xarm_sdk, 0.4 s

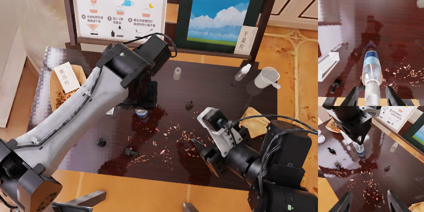R 267 -147 207, 47 57 -67, 77 -64 -2, 55. L 342 24 116, -1 -2 -100, 9 -100 2, 42. Camera 179 -53 760, 24 3 -97, 14 -99 0
right.set_servo_cartesian([267.3, -147.2, 207.0, -178.6, -47.6, 48.9])
right.set_gripper_position(512)
left.set_servo_cartesian([342.3, 23.7, 116.5, 179.1, 0.5, 5.3])
left.set_gripper_position(391)

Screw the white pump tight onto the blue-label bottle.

right.set_servo_cartesian([267.2, -147.2, 206.8, -178.4, -47.5, 48.8])
right.set_gripper_position(518)
left.set_servo_cartesian([343.5, 23.8, 115.5, 179.6, 1.4, 63.3])
left.set_gripper_position(394)
